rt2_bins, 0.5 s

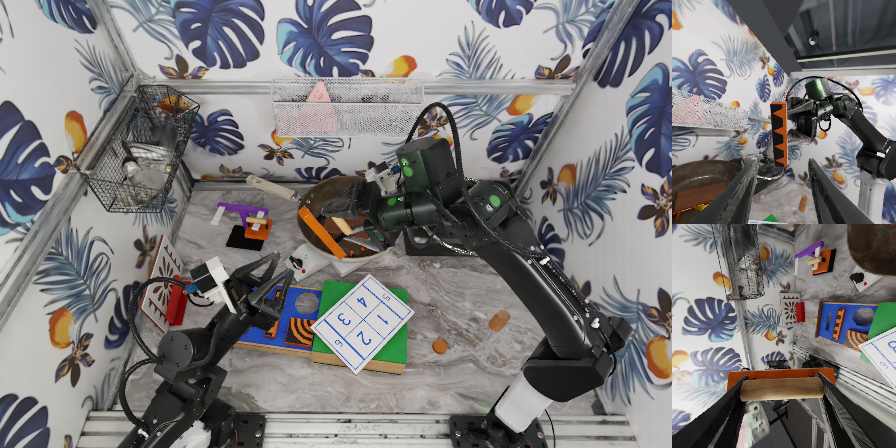R 265 46 421, 20 84 -50, -5 -50 -87, 68. L 191 146 392, 59 -65 48, -81 -50 31, 50. Camera -122 54 902, 62 0 -78, 0 -100 1

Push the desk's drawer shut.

0 167 121 102 99 106 120 181 127 141 111 160 135 124 119
